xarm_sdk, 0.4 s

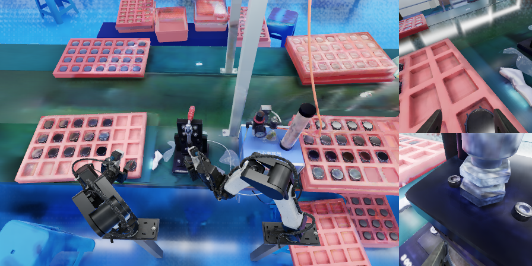R 290 89 45, 75 55 -37, 59 -81 0, 51. L 262 372 80, 89 -31 -34, -38 -91 -17, 58. Camera -196 35 978, 56 2 -83, 3 -100 0
right.set_servo_cartesian([289.7, 89.5, 44.9, -179.5, -68.3, 35.5])
right.set_gripper_position(462)
left.set_servo_cartesian([261.6, 372.2, 80.5, -153.0, -67.9, -48.0])
left.set_gripper_position(521)

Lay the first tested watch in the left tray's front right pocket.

right.set_servo_cartesian([289.6, 89.3, 44.9, -179.5, -68.4, 35.5])
right.set_gripper_position(433)
left.set_servo_cartesian([264.5, 371.7, 88.3, -147.3, -68.6, -54.6])
left.set_gripper_position(542)
